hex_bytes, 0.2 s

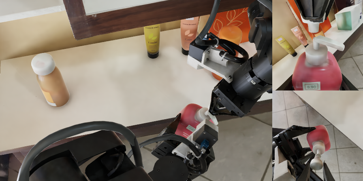R 112 574 349, -40 91 11, 61 18 77, 20. L 69 664 353, 41 16 90, 81 40 -44, 68. Camera 759, -6 82 56, 100 7 0

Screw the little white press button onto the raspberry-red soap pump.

7E18327EC7FF7E180DFFF800800800800800800B25
